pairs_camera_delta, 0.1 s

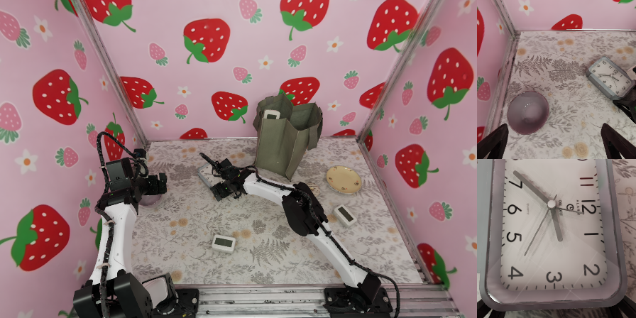R -65 129 1037, -32 21 93, 79 -47 38, 95. L -307 70 811, 1 -16 99, 100 -2 -2, 95. Camera 886, -2 -65 -76

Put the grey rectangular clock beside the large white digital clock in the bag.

R: position x=-3 y=-10 z=-2 rotation rx=+0.0 ry=-0.7 rz=-1.5 grip=+1 | L: rotation rx=-0.1 ry=+0.0 rz=-0.1 grip=+1
